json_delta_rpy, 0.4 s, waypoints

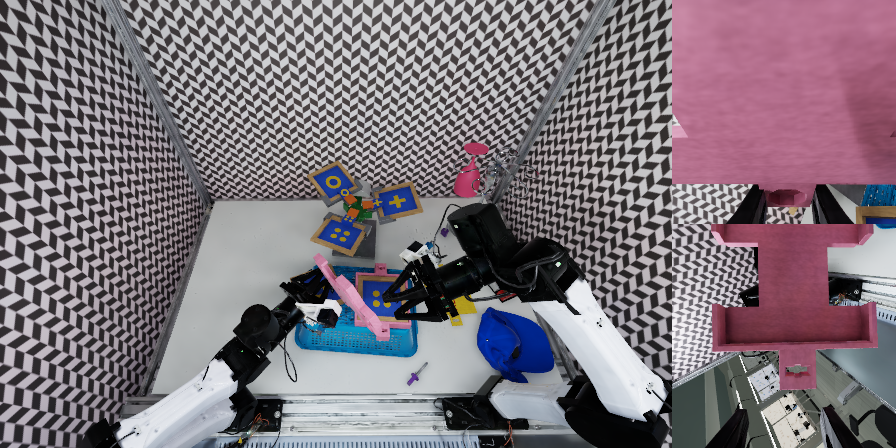R 113 -41 405, -21 87 -44, -22 -48 -85, 51. L 238 90 287, 74 -67 11, -25 -43 -87, 32. Camera -107 58 905, 63 1 -78, -1 -100 -1

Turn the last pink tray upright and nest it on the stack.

{"right": {"position": {"x": 0.1, "y": 0.0, "z": 0.1}, "rotation": {"roll": 0.0, "pitch": 0.1, "yaw": -0.1}, "grip": 0.55}, "left": {"position": {"x": -1.9, "y": 0.6, "z": 10.6}, "rotation": {"roll": -2.1, "pitch": -1.6, "yaw": -0.1}, "grip": 0.00}}
